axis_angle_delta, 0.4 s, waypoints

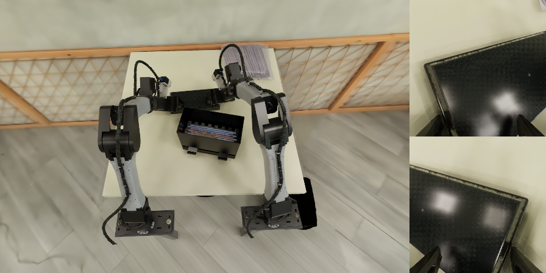R 525 -54 36, 37 50 -79, 39 -85 -36, 75. L 513 128 32, 49 -51 -71, -34 -86 38, 78. Camera -102 -1 859, 47 0 -89, -4 -100 -2

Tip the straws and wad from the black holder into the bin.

right position: -1.1 -2.0 4.0; rotation: -0.65 0.52 0.56 2.4; gripper: 7.4
left position: -0.1 1.8 2.2; rotation: 0.09 -0.30 0.95 1.6; gripper: 7.8
